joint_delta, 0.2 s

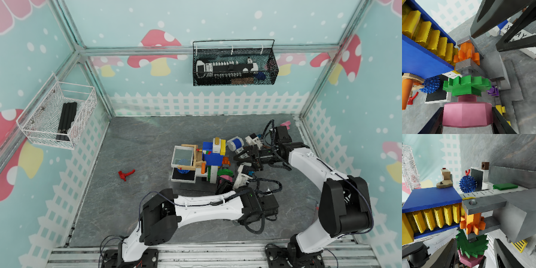R joints 8 92 64 -36 -64 27, 314 -108 190, 6 92 -40, -2 -40 -92, 46. L joints -78 119 102 -73 -61 -54, 229 -52 176, 84 20 -50, -11 -84 -52, 57. Camera -121 48 892, 63 -1 -77, -1 -100 0

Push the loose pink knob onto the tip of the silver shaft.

R499503507483491498499 L517498493539476526460
